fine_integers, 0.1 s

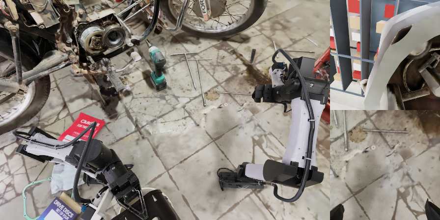R 274 -353 318, 49 0 -87, -1 -100 -1, 92. L -156 92 453, -75 -64 17, -21 -1 -98, 5. Camera -160 38 960, 49 2 -87, 3 -100 0
27416,-35291,31815,-30377,137,-7878,9180,-15610,9182,45327,-5939,-15452,17256,468

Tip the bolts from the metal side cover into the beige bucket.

27422,-35287,31824,-30374,137,-7886,9180,-12133,10448,45575,-4155,-13214,18089,0
